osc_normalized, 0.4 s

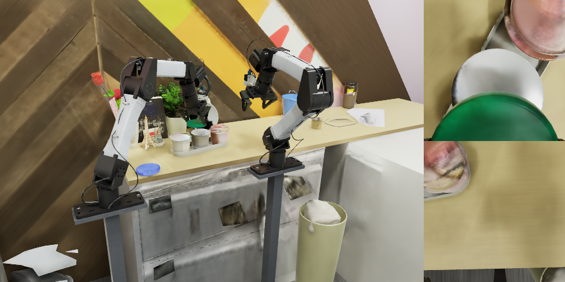R 173 -314 193, 46 -2 -89, -2 -100 1, 91. L 290 -111 130, 23 -30 -92, -80 -60 0, 80. Camera -939 439 555, 83 -42 -36, -45 -89 0

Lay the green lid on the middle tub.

[0.000, 0.000, 0.000, 0.000, 0.000, 0.000, -1.00, 0.070, -0.102, -0.089, 0.000, 0.000, 0.000, -0.31]
